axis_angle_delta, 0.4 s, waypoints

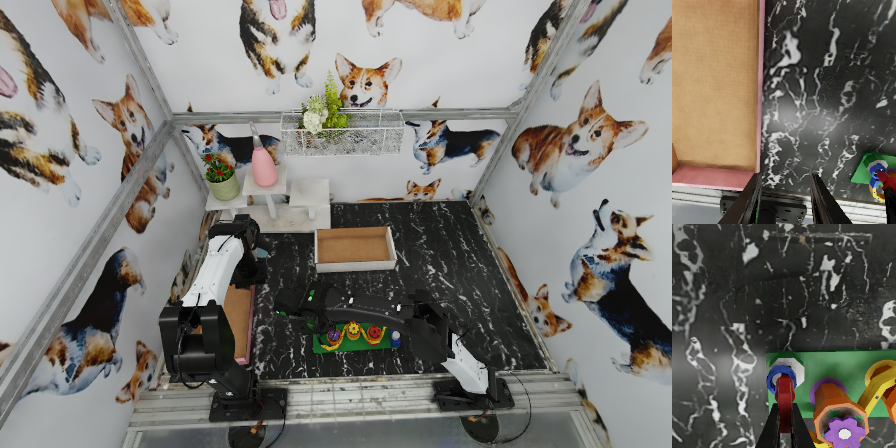R 187 119 74, 20 0 -98, 2 -100 0, 7. L 281 302 153, 0 0 -100, 17 -99 0, 33. Camera -121 78 895, 65 -3 -76, -4 -100 0

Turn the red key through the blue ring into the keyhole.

right position: -0.1 -0.2 -0.5; rotation: -0.66 0.74 0.08 0.5; gripper: 0.0
left position: 0.0 0.0 0.0; gripper: 3.3
